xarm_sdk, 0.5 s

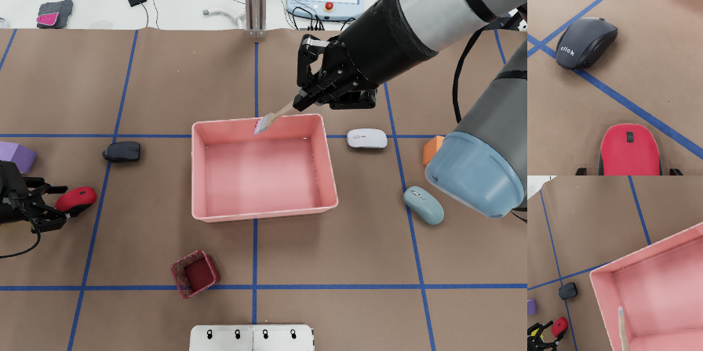R 467 -81 350, 8 50 -86, -26 -82 -51, 6. L 406 457 20, 30 -39 -87, -80 -60 0, 74. Camera 228 -18 684, 34 -1 -94, -1 -100 1
right.set_servo_cartesian([467.2, -81.0, 349.8, -149.5, 3.5, -15.4])
right.set_gripper_position(59)
left.set_servo_cartesian([405.5, 457.0, 19.6, -179.9, -29.7, -52.9])
left.set_gripper_position(713)

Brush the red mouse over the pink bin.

right.set_servo_cartesian([483.2, -62.7, 343.8, -150.7, 2.2, 8.9])
right.set_gripper_position(2)
left.set_servo_cartesian([404.6, 454.2, 19.3, -180.0, -29.9, -53.3])
left.set_gripper_position(316)
